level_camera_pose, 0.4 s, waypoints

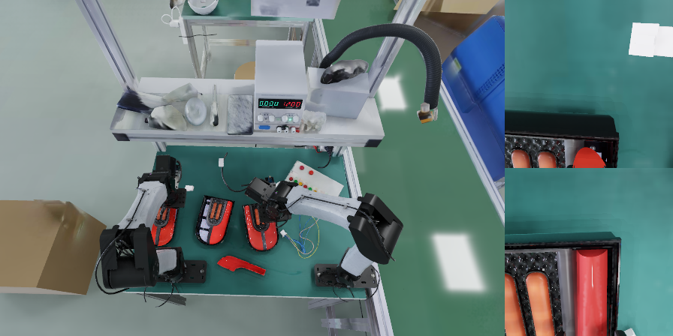R 75 902 331, -2 98 17, 99 0 12, 30. L -275 899 377, -11 98 17, 99 12 -3, 18. Camera 971, 1 86 50, 100 -1 0
R519726333498598517599500512030 L431725344489598517599512497018

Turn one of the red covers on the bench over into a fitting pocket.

R516716324499599516595496531050 L438710344490598516598512484013
